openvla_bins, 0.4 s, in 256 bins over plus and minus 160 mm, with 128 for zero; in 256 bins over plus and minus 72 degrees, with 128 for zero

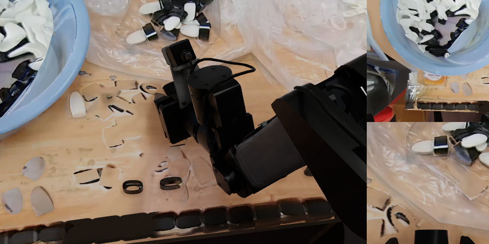R -14 -49 791, -40 -43 81, 89 -39 24, 55. L -323 -42 443, -11 2 99, 99 -10 11, 92. Camera 699, 4 -45 -89

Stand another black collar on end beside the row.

128 128 128 128 128 128 137 128 128 128 128 128 128 255
